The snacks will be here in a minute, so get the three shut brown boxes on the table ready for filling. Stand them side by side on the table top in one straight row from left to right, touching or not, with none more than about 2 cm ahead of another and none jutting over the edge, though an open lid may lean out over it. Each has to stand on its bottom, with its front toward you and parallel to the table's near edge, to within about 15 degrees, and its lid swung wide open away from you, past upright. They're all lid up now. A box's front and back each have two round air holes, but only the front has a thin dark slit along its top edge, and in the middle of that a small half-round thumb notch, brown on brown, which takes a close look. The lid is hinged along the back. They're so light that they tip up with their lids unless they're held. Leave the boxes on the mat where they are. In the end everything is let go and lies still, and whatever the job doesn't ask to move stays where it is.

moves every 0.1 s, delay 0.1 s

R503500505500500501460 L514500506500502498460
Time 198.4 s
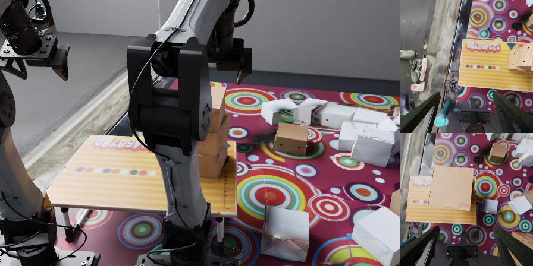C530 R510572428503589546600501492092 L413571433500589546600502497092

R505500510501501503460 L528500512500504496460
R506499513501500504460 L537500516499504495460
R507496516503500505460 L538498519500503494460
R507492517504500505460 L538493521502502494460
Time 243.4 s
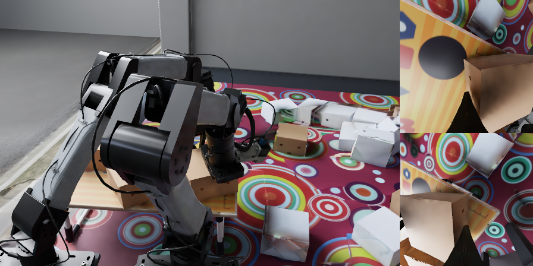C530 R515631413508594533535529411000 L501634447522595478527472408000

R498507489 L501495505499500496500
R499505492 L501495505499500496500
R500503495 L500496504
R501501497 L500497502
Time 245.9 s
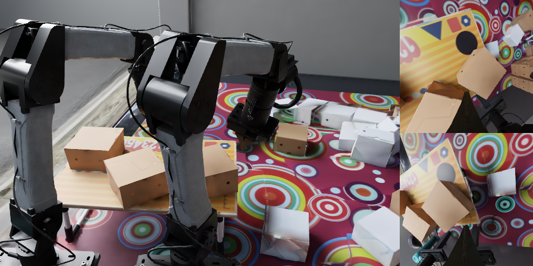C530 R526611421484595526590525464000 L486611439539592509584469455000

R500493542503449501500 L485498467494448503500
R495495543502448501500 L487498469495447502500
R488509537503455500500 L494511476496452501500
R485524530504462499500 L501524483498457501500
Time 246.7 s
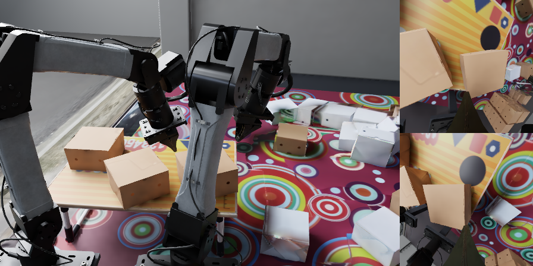C530 R524615435469595504590528533000 L486615424525595521592470525000

R497504507 L493504498502495502500
R497504508 L494504498502497502500
R497502507 L495501498502498502500
R498499507 L497498499
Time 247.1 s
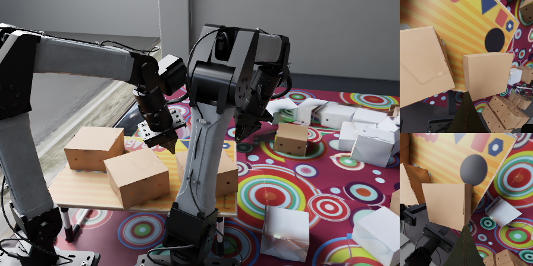C530 R523616435468595502589529535000 L484617424522595522591472529000

R499497506 L499496500
R500498504 L499497500
R499499502
hold
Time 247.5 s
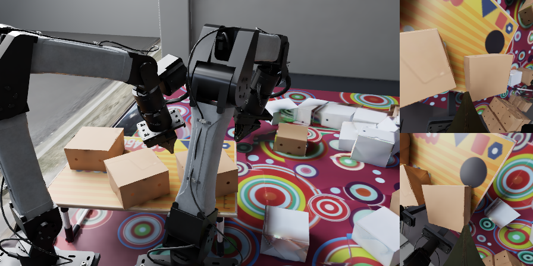C530 R523616436468595503589528536000 L484616424522595524591472530000

hold
hold
hold
hold
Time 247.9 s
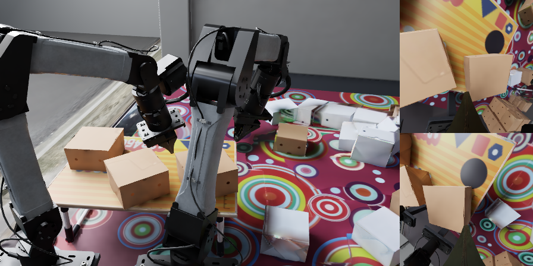C530 R523616437468595504589529536000 L484616424522595524591472530000

R500512503500499500500 L504510499500499500500
R499524506500497499500 L507520499500497500500
R497535501498497500500 L505531498499497501500
R493541493496498502500 L502538499498497502500
R493542489495499502500 L500544500497497503500
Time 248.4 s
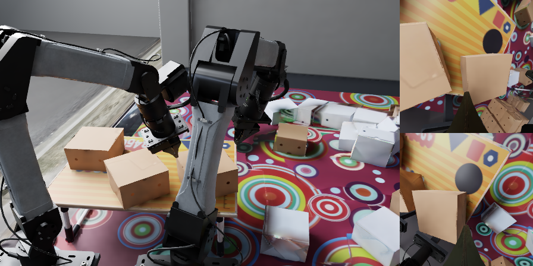C530 R524621441470595507589525538000 L486619424525593526590468529000

R492540488495500502500 L500546500496498504500
R488528486496500502500 L504533501496499504500
R484516484496500502500 L508520502497499503500
R481507485496500501500 L513510505
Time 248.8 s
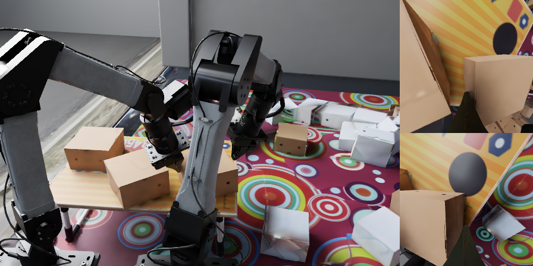C530 R522633439469595505588527539000 L487632424523594525590470531000

R481500487 L516504508
R487496490 L514501510
R493493492 L511498510
R494483492499503501500 L509485512501500499500
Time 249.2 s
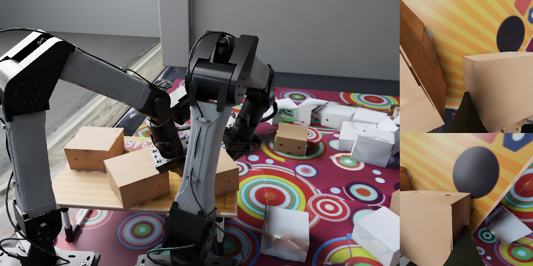C530 R519636439469595504588527540000 L489634424521595523591472531000

R495472494499504501500 L508473514501502499500
R497473503500511501500 L508475528502509498500
R500478512501517500500 L510481541503515497500
R499487514500522501500 L508491547502521497500
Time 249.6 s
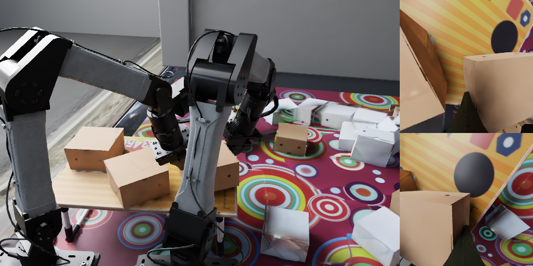C530 R520631440470595506590526535000 L489629427520595523592474528000

R497493515500523502500 L509498547501524497500
R495497516499524503500 L510499546500526497500
R494498517499524503500 L511499545500527497500
R494499517499524504500 L512499544501528496500
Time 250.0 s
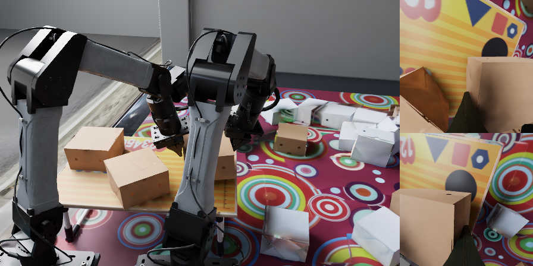C530 R522630446474596514596524515000 L488629441523595519596475511000

R494501515498523504500 L512500541501527496500
R493502509497518504500 L512500529500522496500
R493506504497511504500 L512505516500515496500
R495510500498506503500 L509509507499510495500
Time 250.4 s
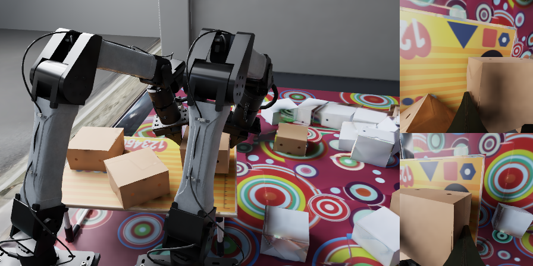C530 R522630451476595519597525496000 L488630453526595514596475491000

R497515499498503502500 L509514504499506496500
R496518496498502503500 L506519503498504497500
R494517492496502503500 L503519500496503498500
R495513490495502504500 L501517497495502498500
